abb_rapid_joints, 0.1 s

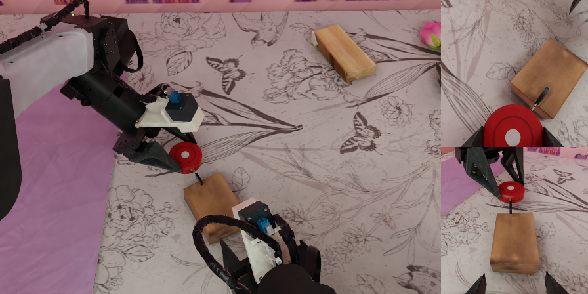R joints 64 100 24 50 30 15, 246 2 70, 79 47 -38, 51 -86 -2, 52. L joints -13 135 105 -69 46 101, 382 92 61, -27 -68 -69, -94 35 2, 50. Camera -3 -1 703, 53 5 -85, 2 -100 -4
T_ROB_R: MoveAbsJ [63.8,100.5,24.2,50.4,29.9,14.6], vmax, fine, tool0;
T_ROB_R: g_MoveTo 51.9;
T_ROB_L: MoveAbsJ [-12.7,134.9,105.2,-69.3,45.9,101.1], vmax, fine, tool0;
T_ROB_L: g_MoveTo 50.1;

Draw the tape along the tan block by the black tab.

T_ROB_R: MoveAbsJ [48.5,93.7,20.5,50.6,0.0,-0.9], vmax, fine, tool0;
T_ROB_R: g_MoveTo 52.4;
T_ROB_L: MoveAbsJ [-9.2,115.5,78.9,-45.3,46.5,80.4], vmax, fine, tool0;
T_ROB_L: g_MoveTo 8.9;
